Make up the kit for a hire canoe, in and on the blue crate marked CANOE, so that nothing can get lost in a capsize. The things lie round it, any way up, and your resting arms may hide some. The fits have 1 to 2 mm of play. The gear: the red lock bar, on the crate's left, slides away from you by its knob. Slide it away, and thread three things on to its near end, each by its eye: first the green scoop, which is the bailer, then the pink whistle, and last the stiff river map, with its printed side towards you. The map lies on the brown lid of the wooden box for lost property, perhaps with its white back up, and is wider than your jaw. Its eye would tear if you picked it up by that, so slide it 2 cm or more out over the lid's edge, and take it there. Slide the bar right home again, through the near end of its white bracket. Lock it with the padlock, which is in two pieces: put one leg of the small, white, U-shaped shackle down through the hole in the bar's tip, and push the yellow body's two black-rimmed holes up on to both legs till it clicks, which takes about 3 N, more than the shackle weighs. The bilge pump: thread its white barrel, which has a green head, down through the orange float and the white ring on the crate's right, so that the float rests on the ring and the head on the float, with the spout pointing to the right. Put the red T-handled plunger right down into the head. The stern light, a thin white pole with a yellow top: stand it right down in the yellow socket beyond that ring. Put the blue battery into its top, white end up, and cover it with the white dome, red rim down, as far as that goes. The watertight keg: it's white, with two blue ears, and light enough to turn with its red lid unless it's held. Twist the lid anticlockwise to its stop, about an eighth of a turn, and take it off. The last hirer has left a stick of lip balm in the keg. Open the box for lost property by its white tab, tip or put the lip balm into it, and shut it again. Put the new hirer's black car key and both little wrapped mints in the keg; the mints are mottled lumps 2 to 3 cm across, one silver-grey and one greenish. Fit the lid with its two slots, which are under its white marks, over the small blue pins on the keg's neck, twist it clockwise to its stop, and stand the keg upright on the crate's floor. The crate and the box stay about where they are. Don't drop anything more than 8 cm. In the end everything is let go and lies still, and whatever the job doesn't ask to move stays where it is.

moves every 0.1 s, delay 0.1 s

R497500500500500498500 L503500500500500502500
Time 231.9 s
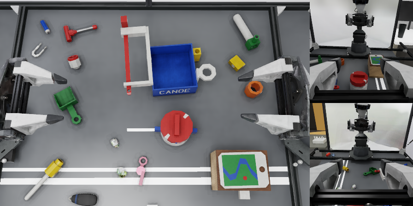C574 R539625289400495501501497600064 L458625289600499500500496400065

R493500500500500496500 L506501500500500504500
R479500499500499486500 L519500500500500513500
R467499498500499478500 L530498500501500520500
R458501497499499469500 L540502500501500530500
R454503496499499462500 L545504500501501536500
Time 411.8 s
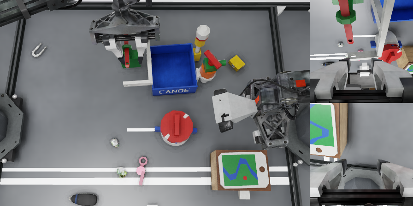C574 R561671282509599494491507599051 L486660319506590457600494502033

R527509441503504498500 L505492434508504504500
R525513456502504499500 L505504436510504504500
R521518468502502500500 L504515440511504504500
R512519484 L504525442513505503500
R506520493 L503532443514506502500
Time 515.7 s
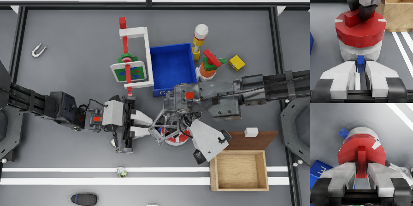C574 R515683287501600499424500435012 L503695288594533496496499400010

R500500500500500500490
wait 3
R500499500500501500490
R500496500
R500493500
R500493500
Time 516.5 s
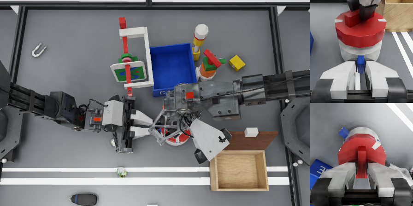C574 R515683287501600499425500434012 L503695288594533496496499400010

R499490500
R499487500
R499487500
R499486500
R499484500
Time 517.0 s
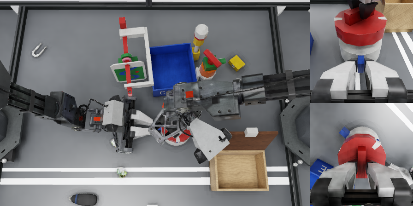C574 R515681287502600499424501435012 L503694288595532496496499400010

R499484500
R499484500
R499485500
R499487500
R498488500
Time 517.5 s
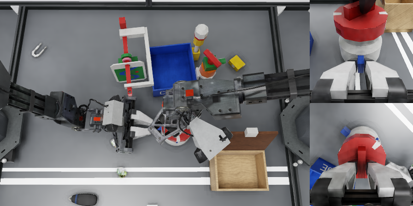C574 R515679287503600499424502435012 L503694288595532496496499400010

R499490500
R499490500
R499490500
R499490500
R499490500
R498491500
R498491500
R498492500
R498493500
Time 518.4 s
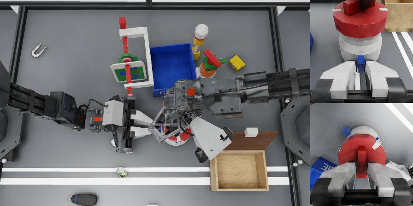C574 R515678287503600499424501435012 L503695288594533496496499400010

R498493500
R498493500
R498493500
R498493500
R499495500
R499495500
R499496500
R499496500
R499496500
R499496500
R499497500
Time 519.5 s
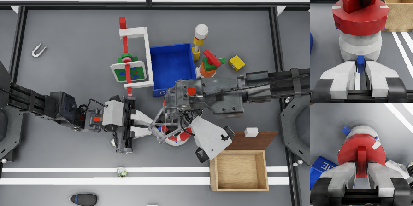C574 R515677287502600499424501435012 L503695288594533496496499400010

R499498500
hold
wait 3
R500497500
R500495500
R504487503500502500490
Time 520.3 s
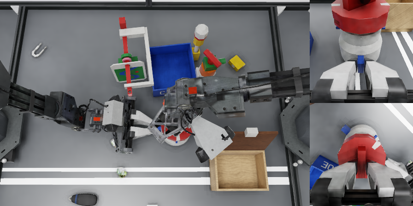C574 R515676287501600499424500435012 L503695288594533496496499400010

R508480505500503500490
R520472514500507500490 L500498500
R531468522500511500490 L500496500
R545471528500515499490 L500487500
R554476530500517498490 L500477499
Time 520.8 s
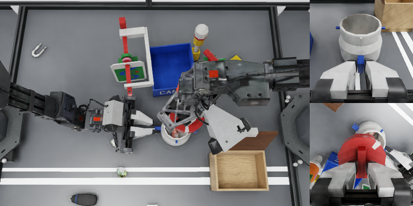C574 R522664291499600499418498442012 L503694288594533496496499400010

R558481529500517497490 L502469491496498499491
R559485528500517497490 L503465482491497497491
R557490533499516497490 L503472461484495496491
R554493538499516497490 L502481447478493495491
R545497539499514496490 L500487438474492495491
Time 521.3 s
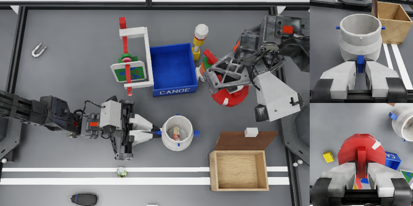C574 R545652305497600500406497466012 L503686281595532497502486401010

R538500536499511496490 L500488436473490495491
R525504524498506496490 L510481449478491493491
R516506513498503496490 L518476461484492493491
R508508505498501496490 L532463477490494491491
R504509501498500497490 L541455486493495490491
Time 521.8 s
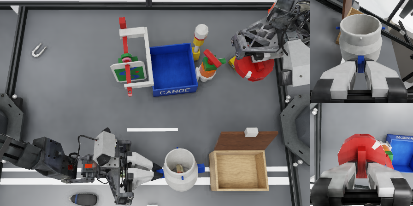C574 R557648317498600500402498479012 L505679258597523500511455412010

R503510500498499497490 L549459488492498493491
R502510500498499497490 L554465487490500496491
R501510500498500497490 L560482490486501500491
R501510499498500497490 L564493491481502503491
R501510500499500496490 L559503493480502503491
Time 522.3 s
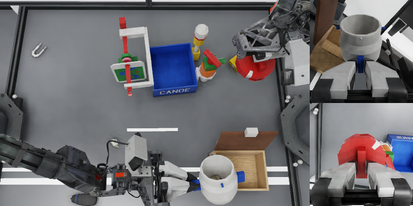C574 R558648317498600500402498479012 L527668252598518499510439421010

R501510500499499496490 L553506495481501502491
R501510499498499497490 L537502497487501500491
R501510499498500497490 L524497498493501499491
R501510499498500497490 L513493498497501498491
R501509499498499497490 L508491496
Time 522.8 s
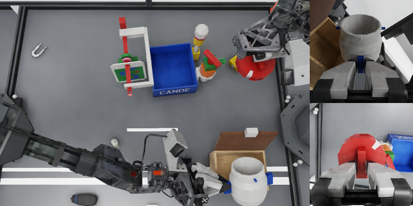C574 R558649318498600500402498479012 L543673251598522495514423437010

R501509499498499497490 L505491496
R501509499498500497490 L504491496
R501509499498500497490 L504491495
R501509499498499496490 L504491495
R501509499498499496490 L504491495
R501510499498499497490 L504490495
R500510500498500497490 L504490495
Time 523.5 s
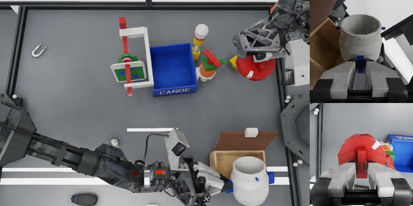C574 R558649317498600500402498479012 L543673252598521495514423438010

R501509500499500497490 L503491496
R501509499498500497490 L503491496
R501510500498499497490 L503492496
R501510500498499497490 L503492497
R501510499498500496490 L503492497
R501510499498500496490 L502492497
R501510499498499496490 L502492497
R501510500498500497490 L502492497
R501510500498500497490 L502492497
R500510500498500497490 L502492497
R501510499498499496490 L502492497
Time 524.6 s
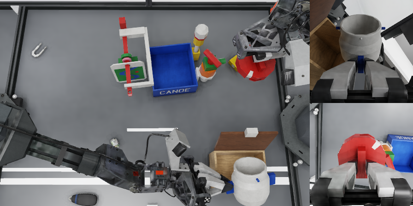C574 R558648317498600500402498479012 L544673251598521494513423437010

R501510499498499496490 L502494498
R501510499498500496490 L501496499
R500510500498500497490 L501497499
R501510500498500497490 L501497499
R501510500498500497490 L500498499
R501510500499499496490 L500498499
R501510500499499496490 L500498499
R501510500498500497490 L501498500498500500491
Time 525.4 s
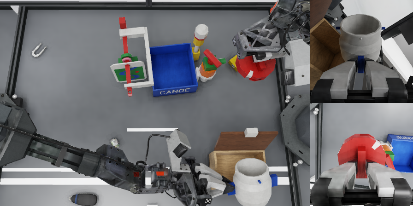C574 R558648317498600500402498479012 L544672250598520494512423437010

R501510499498500497490 L501498500496500499491
R500510499498500497490 L501500499489501499491
R501510499498499496490 L501500498483501497491
R501510499498500496490 L501503498480502497491
R501510499498500496490 L501506500479502497491
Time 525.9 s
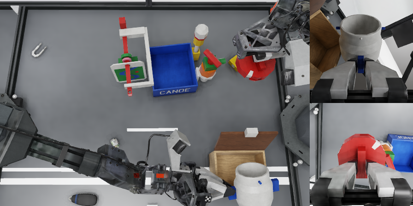C574 R558649317498600500402498479012 L545671248598516489509413452010

R501510500498500497490 L501508503478501497491
R501510500498500497490 L501510507477501497491
R501510500498500497490 L500510508476500496491
R501510499498499496490 L499509509476500495491
R501510499498499496490 L498509510475500495491
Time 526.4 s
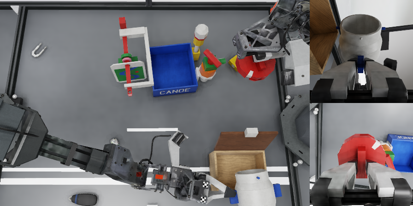C574 R558649317498600500402498479012 L545673246598504482502401490010

R501510499498500496490 L498508510475500496491
R501510500498500497490 L498506511475499496491
R501510500498500497490 L498506511475499496491
R500510499498499497490 L499504511474499495491
R501510499498499496490 L499502511474499495491
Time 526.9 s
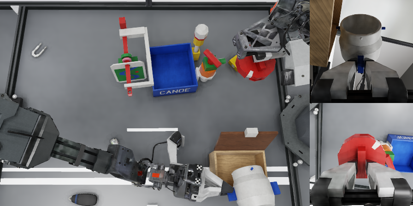C574 R558649317498600500402498479012 L545675247598490482496405531010

R501510499498500496490 L500498512475498495491
R501510499498500496490 L500496511476498495491
R501510500498500497490 L499497508483499496491
R501510500498500497490 L499498507490499497491
R501510500498500496490 L500499505495499499491
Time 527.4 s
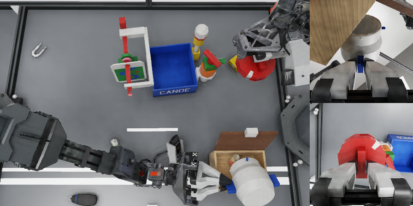C574 R558649317498600500402498479012 L544675250597479489490421561010

R501510499498499496490 L500500504
R500510499498499497490 L500500503
R500510500498500497490 L500500503
R501510500498500496490 L500500503
R501510499498499496490 L500500503
R501510499498499496490 L500500503
R501510500498500497490 L500500502
